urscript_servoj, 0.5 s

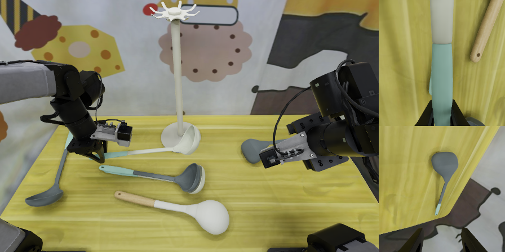R joints 17 49 52 -61 14 -95, 215 -282 189, 55 -8 -83, 80 34 50, 49. L joints -15 95 69 -69 12 76, 250 215 87, -15 -16 -98, -99 1 15, 20. Camera -55 -26 552, 67 -1 -75, -1 -100 0
servoj([0.2941, 0.8499, 0.9074, -1.0707, 0.2503, -1.6665]) # right
rq_move(120) # right
servoj([-0.2598, 1.6640, 1.2047, -1.2086, 0.2046, 1.3241]) # left
rq_move(200) # left

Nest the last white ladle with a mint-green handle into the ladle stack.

servoj([0.2858, 0.8554, 0.9082, -1.0791, 0.2212, -1.6706]) # right
rq_move(116) # right
servoj([-0.2221, 1.6151, 1.0925, -1.0733, 0.0422, 1.5189]) # left
rq_move(255) # left
